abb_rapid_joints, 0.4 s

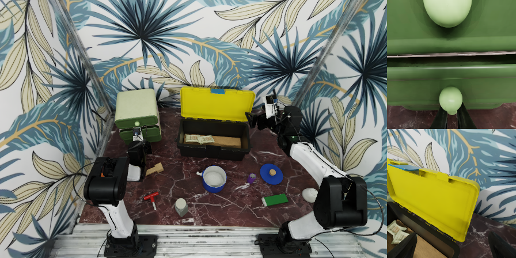R joints 1 89 63 11 -23 -6, 486 -229 277, 88 41 -25, 42 -91 0, 89. L joints -1 106 35 53 -11 -2, 461 321 95, 94 15 -32, 15 -99 -1, 11. Camera -102 68 904, 61 -2 -79, -1 -100 1
T_ROB_R: MoveAbsJ [1.3,88.7,63.2,10.9,-23.3,-6.1], vmax, fine, tool0;
T_ROB_R: g_MoveTo 89.0;
T_ROB_L: MoveAbsJ [-1.4,105.6,35.4,53.1,-10.6,-1.9], vmax, fine, tool0;
T_ROB_L: g_MoveTo 10.8;

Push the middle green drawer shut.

T_ROB_L: MoveAbsJ [-1.6,104.7,36.2,55.9,-11.1,-2.1], vmax, fine, tool0;
T_ROB_L: g_MoveTo 10.1;
